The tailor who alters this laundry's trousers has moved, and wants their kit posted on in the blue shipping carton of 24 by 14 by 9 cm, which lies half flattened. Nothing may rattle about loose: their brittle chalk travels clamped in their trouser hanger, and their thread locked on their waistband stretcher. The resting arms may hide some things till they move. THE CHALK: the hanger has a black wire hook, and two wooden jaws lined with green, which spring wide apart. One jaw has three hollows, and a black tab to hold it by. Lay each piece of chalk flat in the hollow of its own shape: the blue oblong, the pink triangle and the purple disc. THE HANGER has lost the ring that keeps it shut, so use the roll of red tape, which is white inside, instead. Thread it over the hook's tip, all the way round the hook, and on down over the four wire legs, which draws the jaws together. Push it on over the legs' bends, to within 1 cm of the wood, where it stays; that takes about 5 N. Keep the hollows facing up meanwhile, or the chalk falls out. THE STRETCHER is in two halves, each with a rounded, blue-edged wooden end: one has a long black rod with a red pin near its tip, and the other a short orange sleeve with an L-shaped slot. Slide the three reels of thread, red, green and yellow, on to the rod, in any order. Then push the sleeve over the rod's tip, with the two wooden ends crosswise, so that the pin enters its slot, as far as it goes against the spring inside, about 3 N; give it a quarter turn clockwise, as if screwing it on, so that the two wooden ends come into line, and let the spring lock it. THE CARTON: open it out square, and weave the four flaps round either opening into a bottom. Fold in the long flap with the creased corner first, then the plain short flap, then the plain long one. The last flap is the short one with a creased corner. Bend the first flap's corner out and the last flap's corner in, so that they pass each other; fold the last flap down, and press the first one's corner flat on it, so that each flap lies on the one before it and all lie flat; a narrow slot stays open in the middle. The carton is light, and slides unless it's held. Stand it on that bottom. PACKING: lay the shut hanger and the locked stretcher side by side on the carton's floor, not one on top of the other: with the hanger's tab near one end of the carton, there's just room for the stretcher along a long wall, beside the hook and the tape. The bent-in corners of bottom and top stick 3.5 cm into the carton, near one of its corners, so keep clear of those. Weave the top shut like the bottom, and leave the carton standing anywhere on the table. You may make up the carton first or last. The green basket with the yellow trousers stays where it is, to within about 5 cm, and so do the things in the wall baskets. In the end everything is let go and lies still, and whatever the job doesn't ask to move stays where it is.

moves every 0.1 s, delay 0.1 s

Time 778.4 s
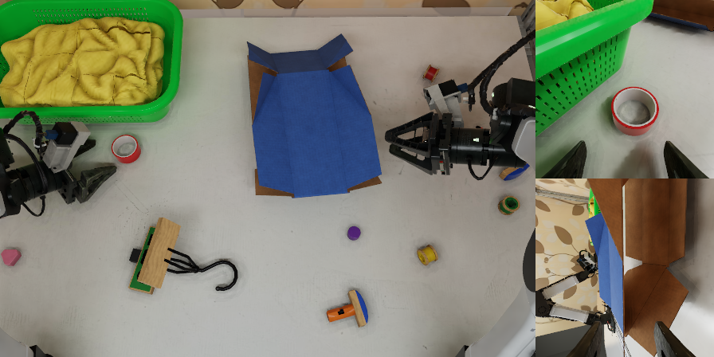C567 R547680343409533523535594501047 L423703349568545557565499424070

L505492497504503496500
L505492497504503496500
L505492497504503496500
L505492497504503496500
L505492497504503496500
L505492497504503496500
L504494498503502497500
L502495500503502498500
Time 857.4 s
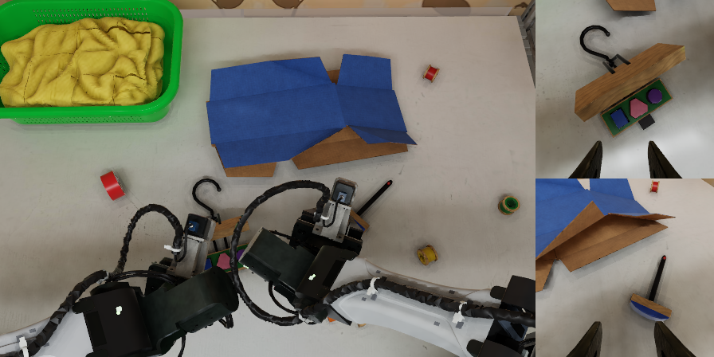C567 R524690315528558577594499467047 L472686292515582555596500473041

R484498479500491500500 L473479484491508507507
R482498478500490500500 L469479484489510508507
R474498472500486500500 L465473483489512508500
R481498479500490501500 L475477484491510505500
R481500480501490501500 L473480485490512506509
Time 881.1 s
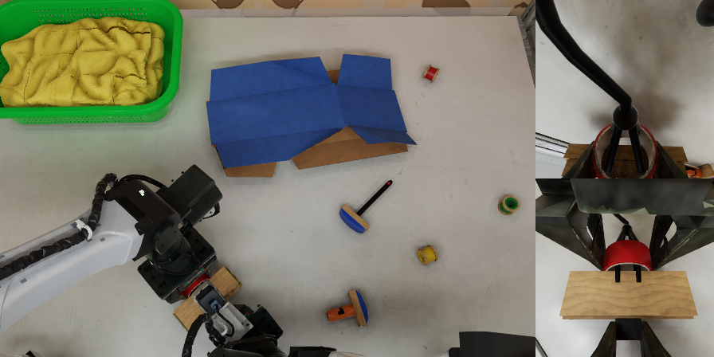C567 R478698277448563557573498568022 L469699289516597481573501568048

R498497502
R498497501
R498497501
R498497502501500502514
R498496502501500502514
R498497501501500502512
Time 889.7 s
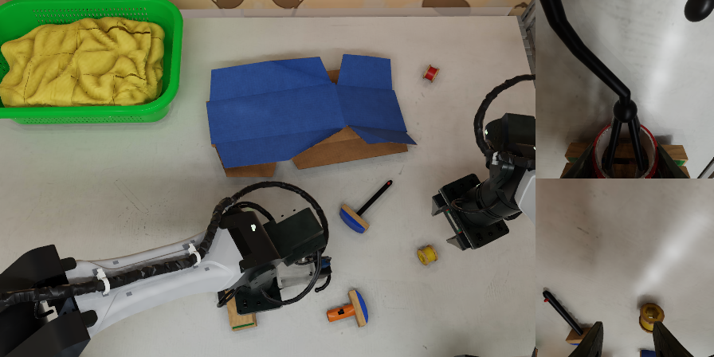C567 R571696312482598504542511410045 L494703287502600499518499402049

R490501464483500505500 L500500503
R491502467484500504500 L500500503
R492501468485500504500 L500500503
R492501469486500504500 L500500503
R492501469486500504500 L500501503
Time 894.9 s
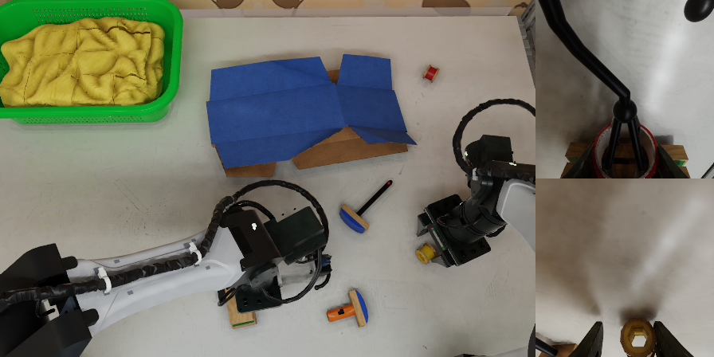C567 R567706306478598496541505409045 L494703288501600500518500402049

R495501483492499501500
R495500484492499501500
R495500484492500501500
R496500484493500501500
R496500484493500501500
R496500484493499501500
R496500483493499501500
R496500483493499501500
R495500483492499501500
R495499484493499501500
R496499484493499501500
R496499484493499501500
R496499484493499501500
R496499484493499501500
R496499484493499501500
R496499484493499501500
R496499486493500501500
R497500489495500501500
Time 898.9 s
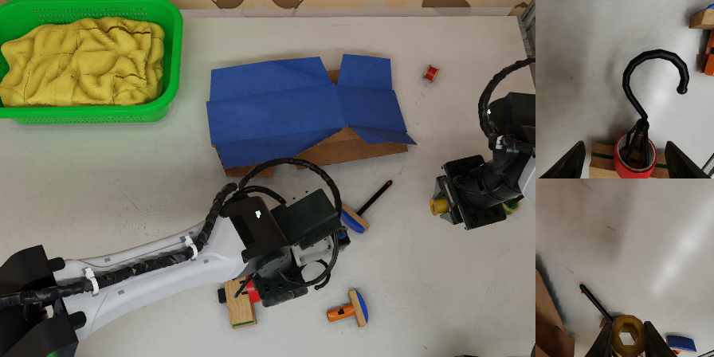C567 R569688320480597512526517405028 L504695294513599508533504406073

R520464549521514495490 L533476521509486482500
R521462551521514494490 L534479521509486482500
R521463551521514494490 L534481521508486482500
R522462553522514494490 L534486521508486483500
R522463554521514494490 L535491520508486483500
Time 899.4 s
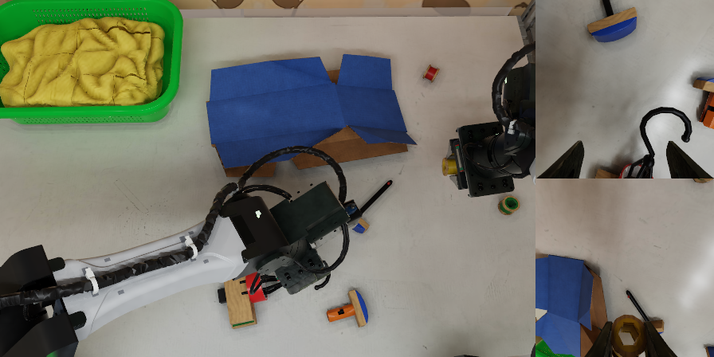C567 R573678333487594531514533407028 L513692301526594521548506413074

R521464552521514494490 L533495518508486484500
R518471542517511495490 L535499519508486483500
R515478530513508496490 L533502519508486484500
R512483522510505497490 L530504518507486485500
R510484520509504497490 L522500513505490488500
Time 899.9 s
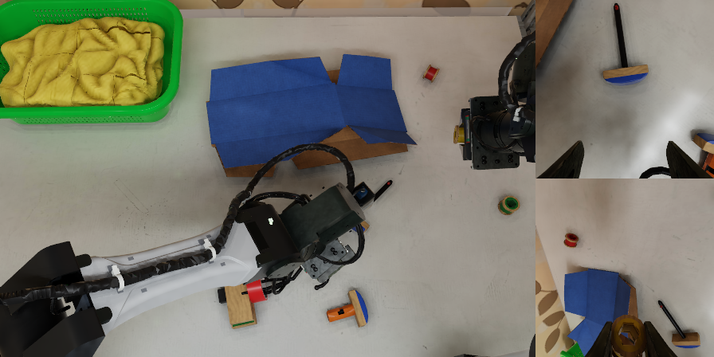C567 R576673343494590543505543410028 L523694308536587533562505421074

R510484519509503497490 L518498510504492490500
R510483519509503496490 L516497510504494491500
R510483519509503496490 L516500509504495492500
R510484519509503496490 L514501507503496494500
R509484519509502497490 L513500506503497494500
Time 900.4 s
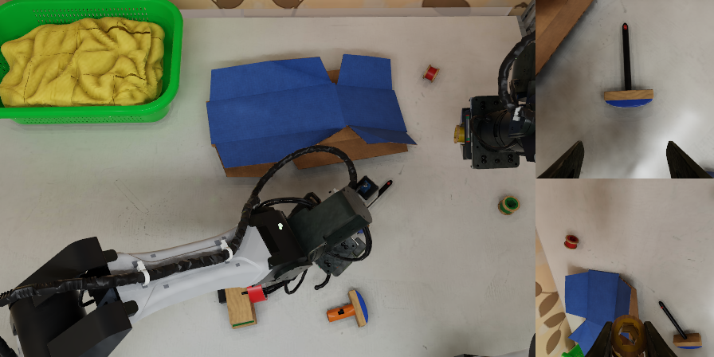C567 R577673343494590543504543410028 L528697312539583540568503427074

R509484519509502497490 L513498506503497494500
R509484519509502497490 L514497506503497494500
R509484519509502497490 L513497506503497494500
R509483519509502497490 L512495505502498495500
R509483519509502497490 L511491504502498495500
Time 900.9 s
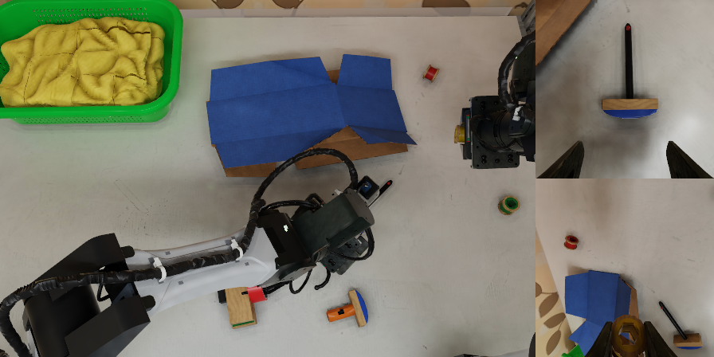C567 R577673344494590543504543410028 L530700314539582541570502429074

R508485516509502497490 L510489503502499495500
R507489513507502497490 L510487503503499495500
R506490511506502497490 L510487503503499495500
R506491510506502498490 L510487503502499495500
R507491510506502498490 L510488502502499495500
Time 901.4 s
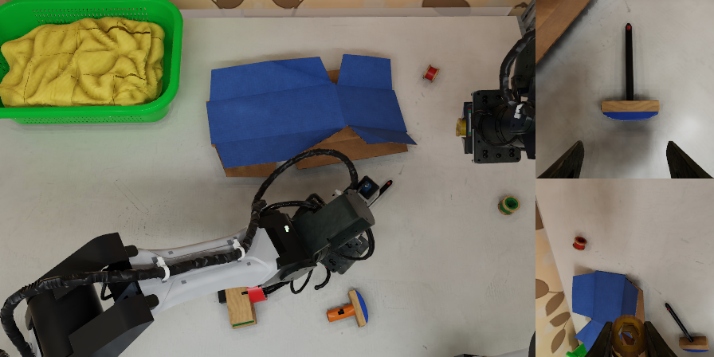C567 R577671345495589546504546411028 L530701314540582542570502429074

R507491510506502498490 L509488502502499495500
R506491510505501498490 L509488502502499496500
R505491509505501498490 L509488502502499496500
R505491509505501498490 L509488502502499496500
R505491509505501498490 L509488502502499496500
R505491509505502498490 L509488502502499496500
R505491509505502498490 L509489502502499496500
R505491509505501498490 L507490502502500496500
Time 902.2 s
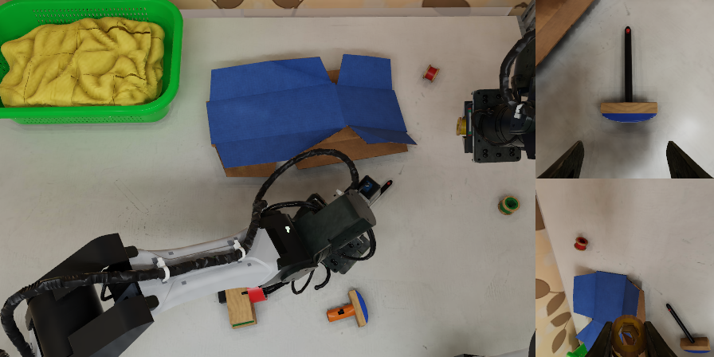C567 R577671346495588546504547412028 L531700314540581542571502429074

R505492508505501498490 L505494502
R505492508505501498490 L503495501
R504492508504501498490 L502496501
R504492507504501498490 L502496501
R504492507504501498490 L501496501
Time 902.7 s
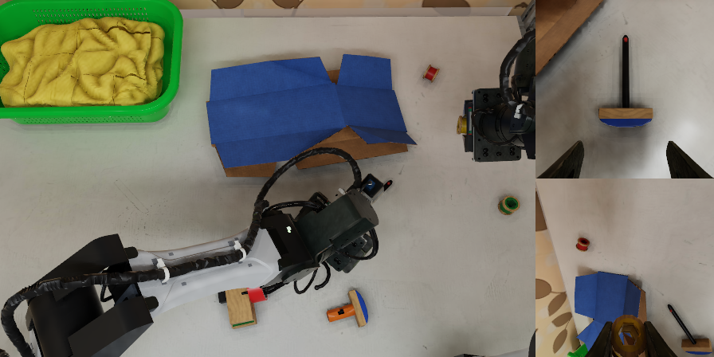C567 R578671346496588547504547412028 L532699314542580543571501429074

R504492507504501499490 L501497501
R504492507504501499490 L501496501
R504492507504501499490 L501497501
R504492507504501499490 L501497501
R504492507504501499490 L501497501
R503493507504501499490 L501497501
R503493506504501499490 L501497501
R503493506504501499490 L501497501
R503493506503501499490 L501497500
R503494505503501499490 L501497500
R503494505503501499490 L501497500
R503494505503501499490 L501497500
R503494505503501499490 L500497500
R503494505503501499490 L505503505
R503495504503501499490 L508508508
R503495504 L510510509
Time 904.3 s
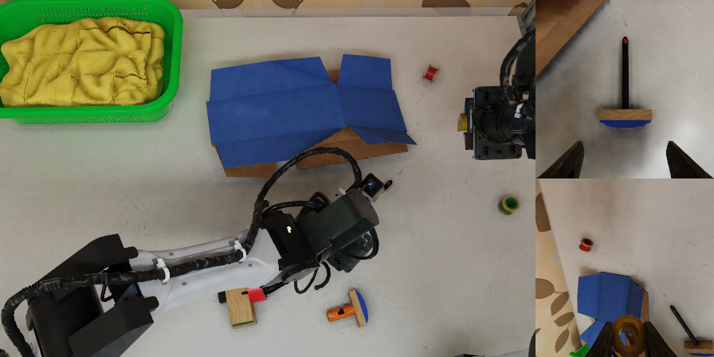C567 R578670347496587549504549413028 L533699315542580544571501429074

R502496502 L509511508
R502497501 L508509508
R502497501 L508506509
R502497501 L507505509
R502497501 L506505508
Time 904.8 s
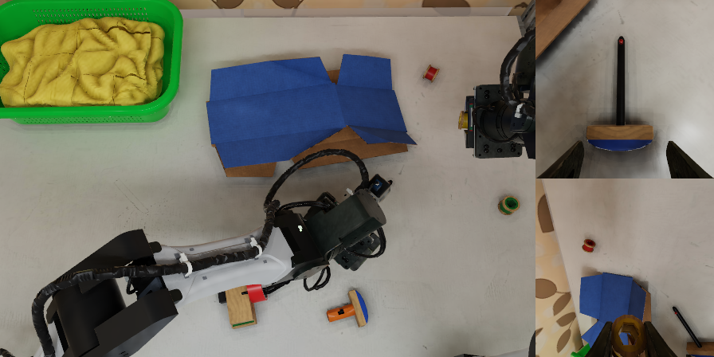C567 R578670348497587550504550413028 L536704316542580543571501430074

R501497501 L505505508
R501497501 L505505508
R501498500 L504504507
R501498500 L503502506
R501498500 L502500504
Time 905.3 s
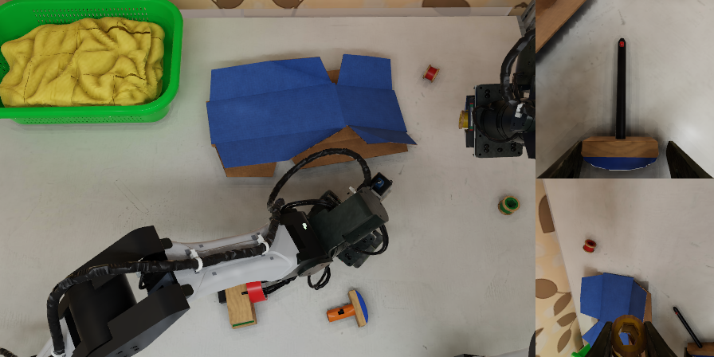C567 R578669348497587550504550413028 L537706318542580544571501430074

R501498500 L502499504
R501498500 L502499503
R501498500 L502499503
L502500503
L501500504
L501500503
L501500503
L501500503
L501500503
L501500503
L501500503
L501500503
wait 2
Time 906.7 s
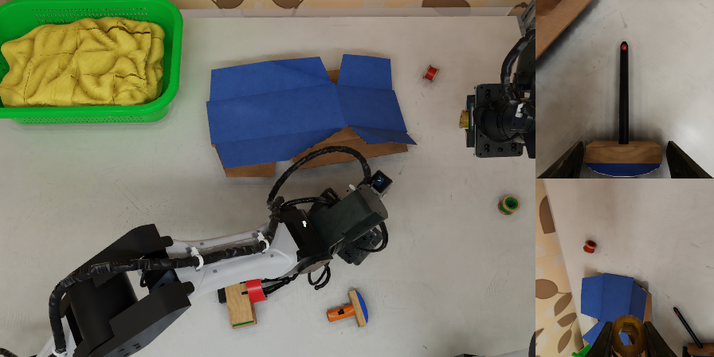C567 R578669348497587550504550414028 L537706319542579544571501430074

L502500499
hold
hold
hold
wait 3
L500500499500499500460
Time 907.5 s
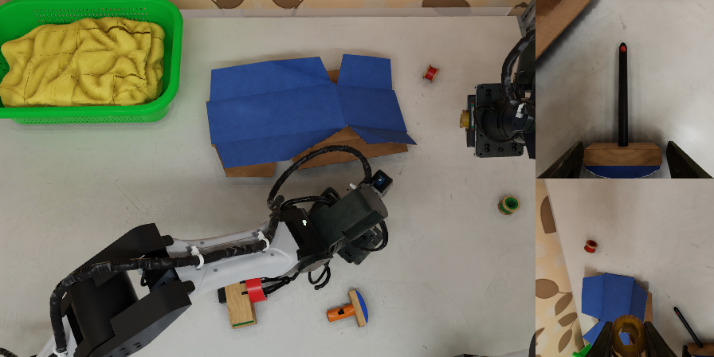C567 R578669348497586550504550414028 L538706319543579544571501429074

L500500499500499500460
L500500499500499500460
L500500499500499500460
L500500500500499500460
R485501497500495500490 L496489500499500499490
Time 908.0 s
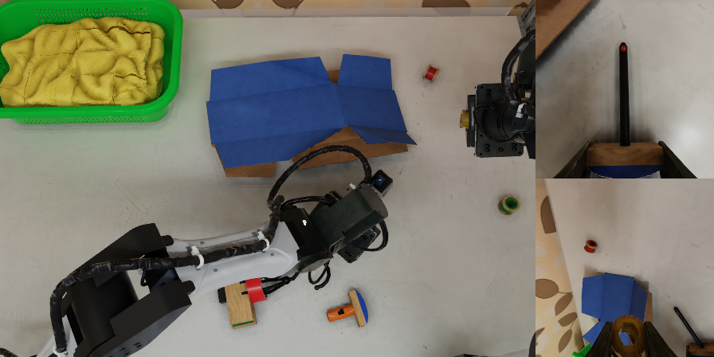C567 R578669348497586550504551414028 L538706319543579543571501429057

R470500494500491500490 L492479500
R458500491500487500490 L490468498498501497490
R464504491498489500490 L490468498499501497490
R464510489497489500490 L479464498498503494490
R462514487495488500490 L468467497497505491490
R453515484495485500490 L459470496495507489490
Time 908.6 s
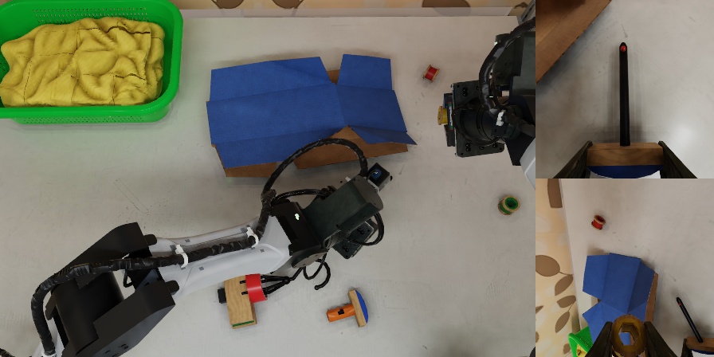C567 R567665347492584553513554417028 L535701319545579541570497429057

R464513486496488500490 L473472498497506489490
R466513485496489500490 L479468497498508487490
R463512485496488499490 L479468494498510485490
R454512484496485499490 L470468490497511485490
R464513485496488499490 L478471494498508487490
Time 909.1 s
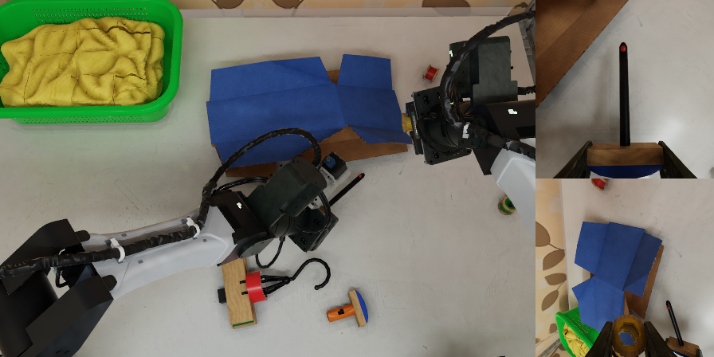C567 R552665345484584551526554420028 L521696319555577533566485426057

R467512486496489499490 L479469495499509486490
R465512486496488499490 L478470491498511485490
R456512484496485499490 L469471488497512485490
R466512487496488499490 L477473492498509488490
R466512488496489499490 L479471490499510487490
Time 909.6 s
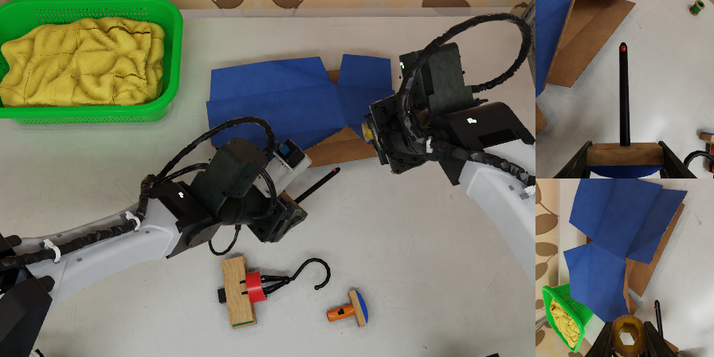C567 R535665340475584548539554425028 L507688321567570526559472424057

R463512489496488499490 L477473487498512486490
R457511488496486499490 L472476484497512486490
R464512491496488498490 L475477488498510488490
R475514492496493498490 L481478485498510489490
R483515492496495498490 L484481482497511490490
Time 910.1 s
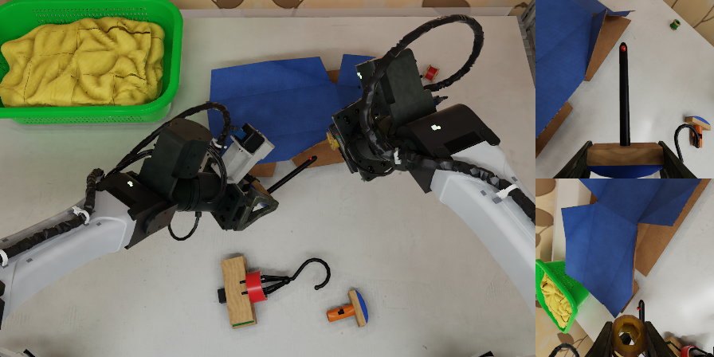C567 R523665337469584545548554431028 L498681321577561520550463422057

R486515493496497498490 L483485481497510491490
R488515494496498498490 L483487482497509492490
R490516495496498498490 L486489482497508493490
R491516495496499498490 L489490482497508494490
R491516496496499498490 L490490482497507495490
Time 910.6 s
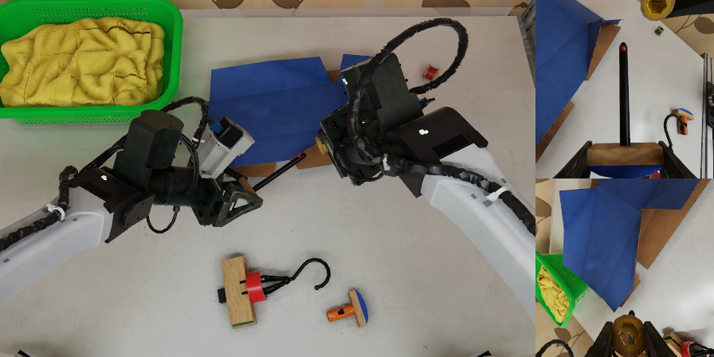C567 R520665336469584544549554432028 L493678321582556515543458420057

R491516495496499498490 L490491483497507495490
R491517495496498498490 L489490483498507495490
R492517496496498498490 L490491484498506495490
R493517497496499498490 L493491484498505496490
R494517497496499498490 L496493483498505496490
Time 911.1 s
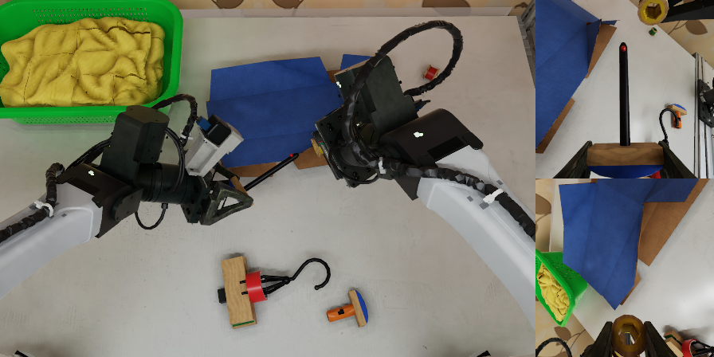C567 R519665335468584544549554432028 L490677320584553511540455420057

R495517497496499498490 L497494483498505497490
R495517497496498498490 L497495485499504497490
R495517497496498497490 L497495485499504498490
R495517496496498497490 L497495486499503498490
R496517496496498497490 L497495486499503497490
R496517496496498498490 L497495486499503497490
R496517497496498498490 L497495486499503497490
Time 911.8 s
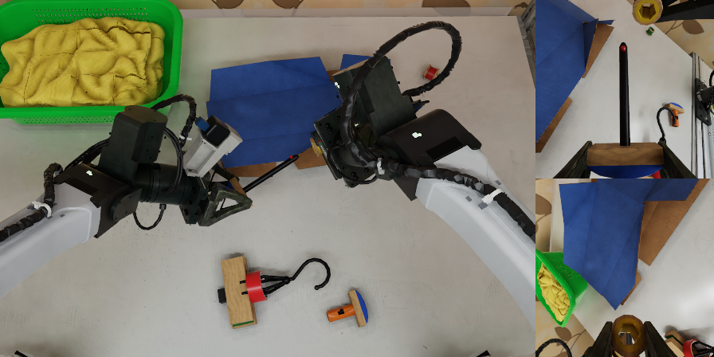C567 R518665335468584544549554432028 L489677319584553510538454420057

R496517497496498498490 L498494487499503497490
R496517496496498498490 L498493488499503497490
R496517496496498497490 L498493488499503497490
R496517496496498497490 L498493488499503497490
R496517496495498497490 L498493488499503497490
R496517496495498498490 L498493488499503497490
R496517496495498498490 L498494489499503498490
R496517496496498498490 L498498492
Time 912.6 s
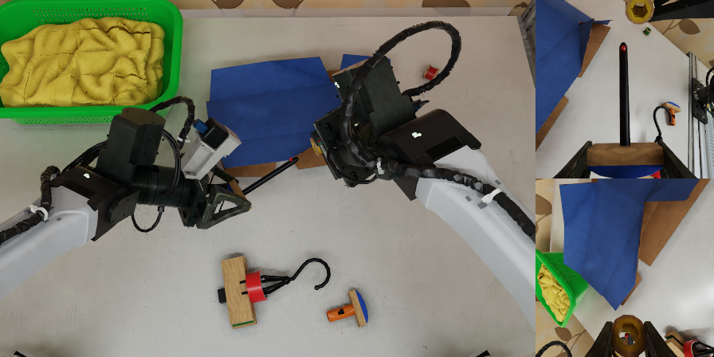C567 R518665335468584544549554432028 L489675317585551509536454419057

R496517496496498498490 L498501495
R496517496496498498490 L499503497
R496517496496498498490 L499503497
R496517496496498498490 L499502498
R496517495496498498490 L499502498
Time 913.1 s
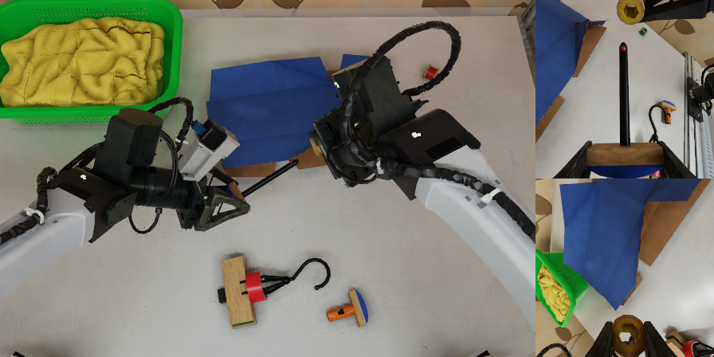C567 R518665336468584544549554432028 L489674317586551508535453419057

R497514495496499498490 L499502498
R499508497497499498490 L499502498
R500504498 L499502498
R500503498 L499502498
R500502498 L499502498
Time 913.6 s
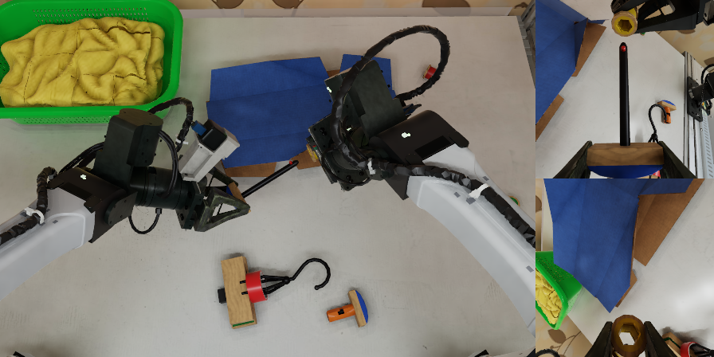C567 R517668335469586541550552431028 L489674317586551507535453419057

R501501498 L499502498
R499504497 L499502498
R498506496499498500490 L499502499
R497507496
R496507495
R493505494
R494503495
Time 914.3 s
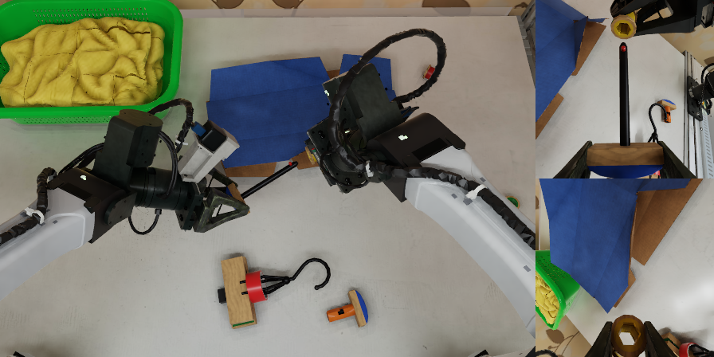C567 R516670334469586541551551431028 L489675316586551507535453419057

R497503496
R500503498
R501503498
R501503498
R501503497
R501503498
R501503498
R501503498
R501503498
R501503498
R501503498
R501503498
R501502498
R501502498
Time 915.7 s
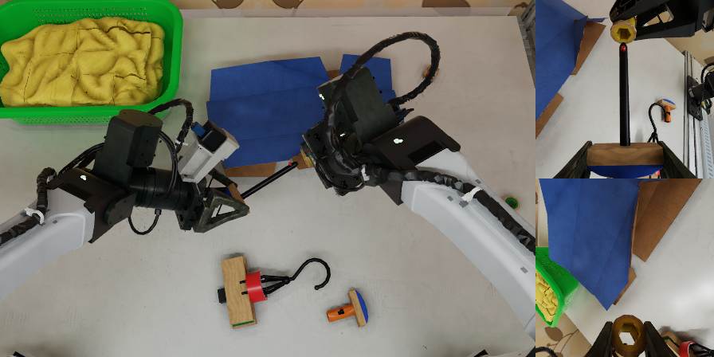C567 R515670333468586541552551432028 L489675316586551507535453419057

hold
hold
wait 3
R497500498
R495501497
R494501496
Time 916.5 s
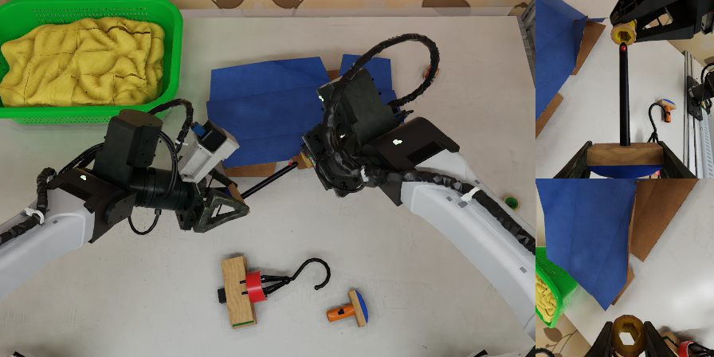C567 R515671333468586540552551431028 L489675316586551507535453419057

R494501497499501500490
R494501497
R495501498
R495499500
R495497502
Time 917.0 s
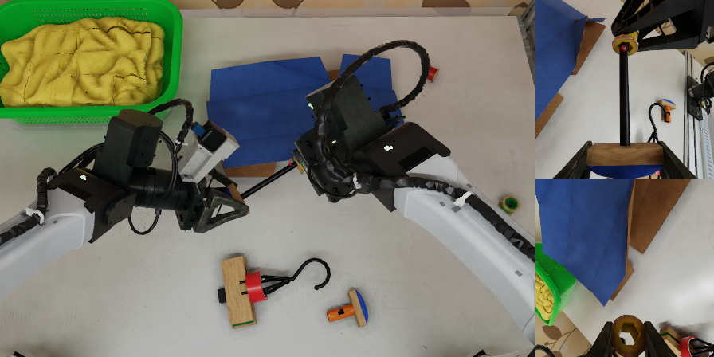C567 R512671331468586539551550431028 L489675316586551507535453419057

R496496503
R494496502
R493496500
R492496499
R493497500
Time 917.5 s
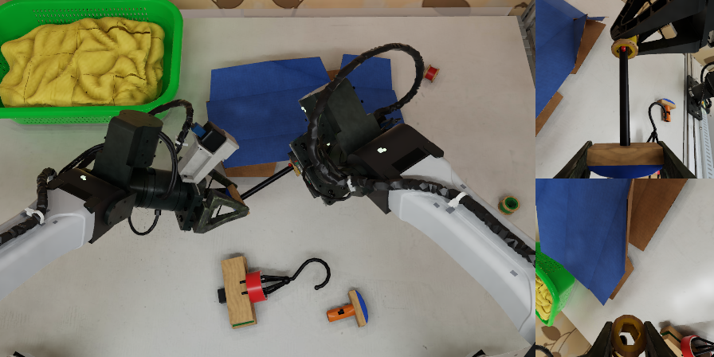C567 R511672330469587539551550430028 L489675316585551507535452419057

R492497499
R489498498
R487499496
R487499496
R485499495499497502490 L501498501
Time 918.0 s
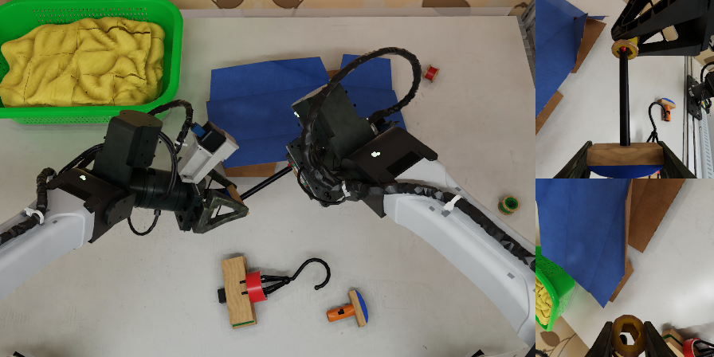C567 R511672330472587541551550430028 L489675316585552507535452420057

R482500494499497503490 L502498501
R480500492499496503490 L502498501
R480500492499496504490 L502498501
R478501491498495504490 L502497502
R476502489498495505490 L502497502
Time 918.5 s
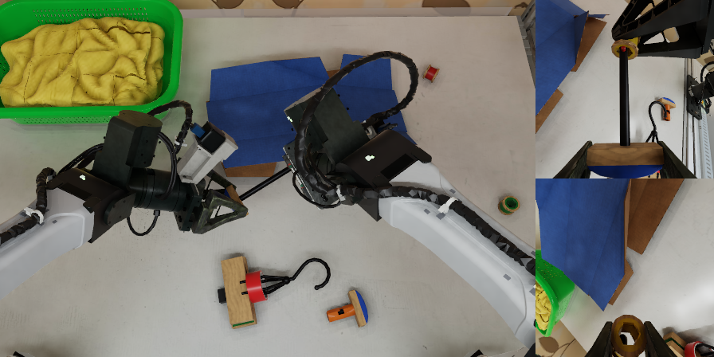C567 R510672330476587543550550429028 L488675316585552506536452420057

R475503488497494505490 L502497502
R475502487497494506490 L503496502503500499490
R473503486497493506490 L503496503503500499490
R471504485497492506490 L503496503503500499490
R470504484497492507490 L503495504504500498490
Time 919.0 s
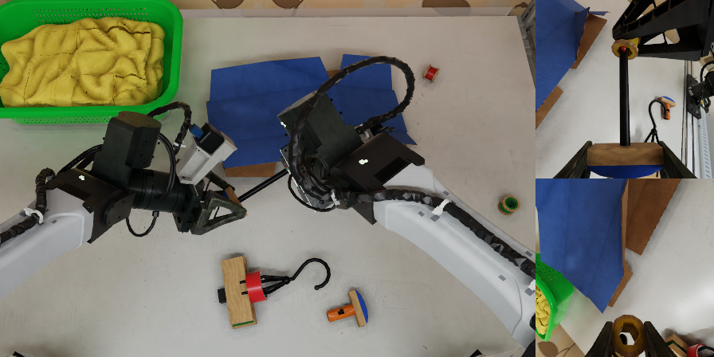C567 R510673330478587545549549428028 L488676315585552506536451421057

R469504484496492507490 L504494504504500498490
R470502484496491508514 L504493505504500498490
R471500486496491508514 L505491506505500498490
R471499486496490508513 L505491506505500498490
R483501491497494505500 L505492505504500498490
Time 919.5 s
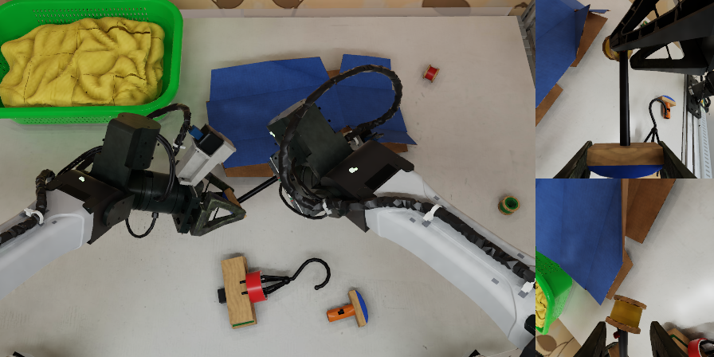C567 R504674326473587542551550430040 L487677315585552506536451421057

R494501498498498503500 L504494503503500499490
R496502500 L503494502
R497502500 L503495502
R498502500 L503495501
R499502500 L503495501
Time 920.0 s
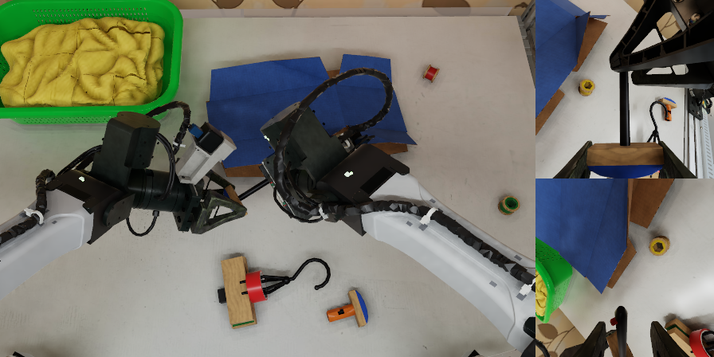C567 R502674325469586541551551431041 L488676316586551507535452420057

R499502500 L503495501
R499502500 L503495502
R499502500 L503495502
R499502500 L502496502
R499502500 L502496502
R499502500 L502496502
L502496502
L502496502
L502496502
L501496502
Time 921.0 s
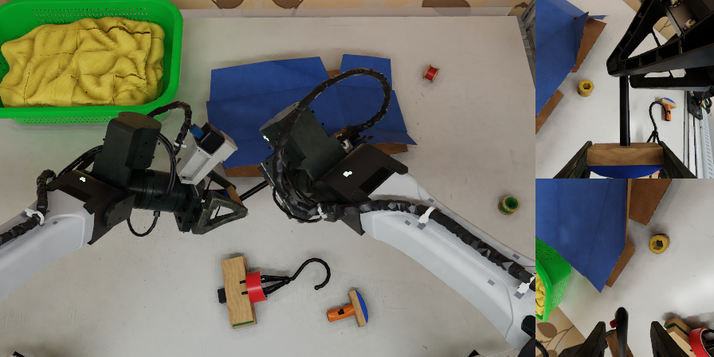C567 R501674325469586539551550431041 L488676316586551507535452419057

L501496503
L500496503
L500496503
L500496503
L501496503
L500496503
L500496503
L500496503
L500496503
L500496503
L500497502
L500499502
hold
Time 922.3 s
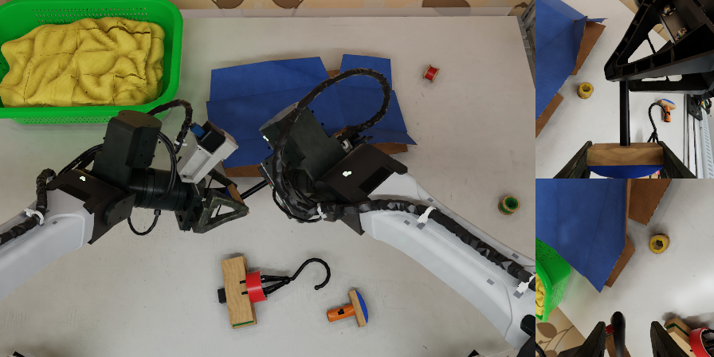C567 R501674325469586539552550431041 L489675316586551507535453419057

hold
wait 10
L493502495498504496490
L487503492496506494490
L484504488494509492490
L487507486494509493490
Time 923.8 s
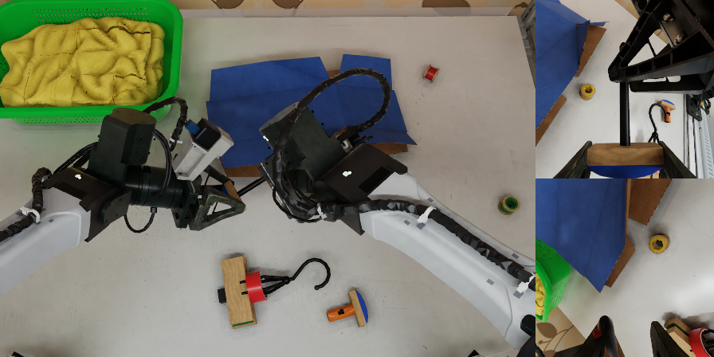C567 R501674325468586540551551431041 L487674317587549507533452419057

R502501499 L489509483493509493490
R505502499 L490509482493509492490
R506503500499501497500 L489508481492509492490
R508503501500502496500 L489507480492508491490
R511504502500503495500 L489506479492508491490
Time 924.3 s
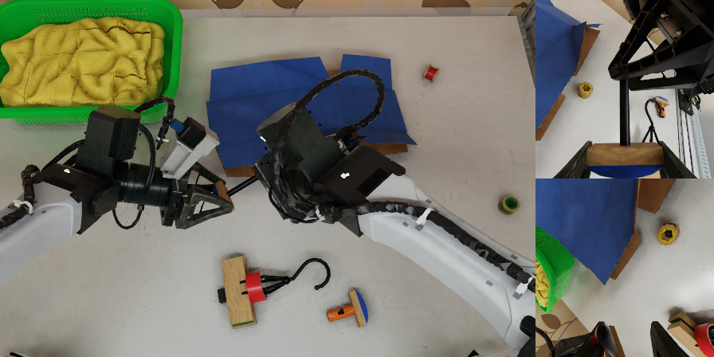C567 R498673324463585538551553432041 L483674317590543502526450418057

R513504503500503495500 L488506478491509490490
R515504504500504494500 L490505479492508491490
R518505505500505493500 L493505479492508492490
R520505506500506493500 L495505480492507494490
R521506506500506492500 L496505480492506494490
